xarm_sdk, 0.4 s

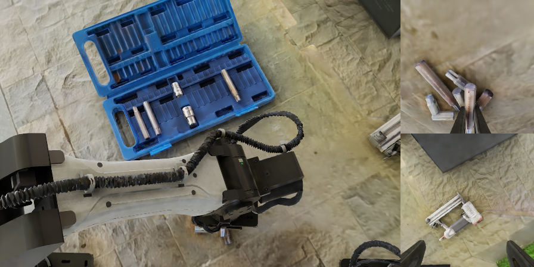R 277 -482 322, 48 -2 -87, -3 -100 1, 94. L 106 -15 25, -2 0 -100, -3 -100 0, 10. Camera -1 -2 716, 35 4 -94, 2 -100 -4
right.set_servo_cartesian([277.4, -481.6, 322.2, 179.5, -29.0, -1.2])
right.set_gripper_position(850)
left.set_servo_cartesian([105.6, -15.5, 25.2, -179.8, 1.1, -1.8])
left.set_gripper_position(93)

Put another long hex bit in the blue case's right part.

right.set_servo_cartesian([277.4, -481.4, 322.4, 179.5, -29.0, -1.2])
left.set_servo_cartesian([141.7, -15.7, 97.3, -180.9, 1.0, 1.8])
left.set_gripper_position(0)
